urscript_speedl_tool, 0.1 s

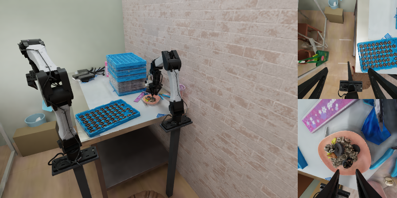R 44 587 1159, -13 98 -13, 73 18 66, 40. L -535 339 776, -22 88 41, 87 -1 50, 95. Camera 652, 0 48 88, 100 0 0

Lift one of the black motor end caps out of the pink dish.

speedl(in_tool([-0.001, 0.005, 0.062, 0.00, 0.00, 0.00]), a=5) # right
rq_move(150) # right
speedl(in_tool([0.000, 0.000, 0.000, 0.00, 0.00, 0.00]), a=5) # left
rq_move(0) # left
